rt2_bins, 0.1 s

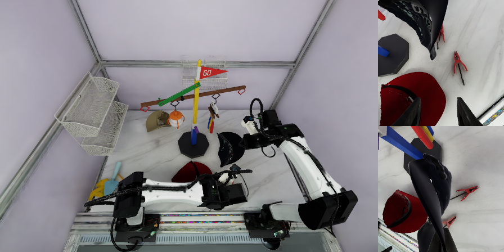R 291 -192 236, 35 40 -85, 28 -91 -31, 4. L 139 -84 174, 65 -30 -70, -60 -77 -22, 47. Camera -130 74 885, 64 -2 -77, -1 -100 1

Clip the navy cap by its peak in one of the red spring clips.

0 129 126 131 127 127 127 255 128 128 132 127 119 125 129
